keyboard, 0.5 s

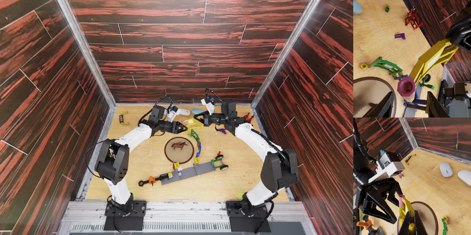R 111 646 517, -84 37 39, 53 42 74, 7. L 38 711 483, 89 44 15, 44 -70 -57, 43. Camera 911, 0 78 62, 100 0 0

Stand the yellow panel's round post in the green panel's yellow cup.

R> x7 L> x1
